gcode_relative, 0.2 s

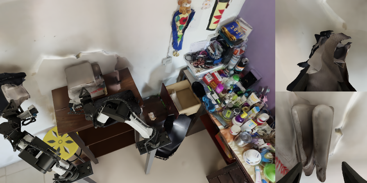R 431 55 663, 100 -6 8, -8 3 100, 69. L 393 409 803, 99 -11 12, 11 -4 -99, 42. Camera -297 -27 1678, 50 -20 -84, -36 -93 0

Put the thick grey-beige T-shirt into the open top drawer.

T1 G91 G1 X5.9 Y-0.1 Z0.4 A0.2 B-0.4 C0.3 S69.8
T2 G91 G1 X0.0 Y0.0 Z0.0 A0.0 B0.0 C0.0 S0.0
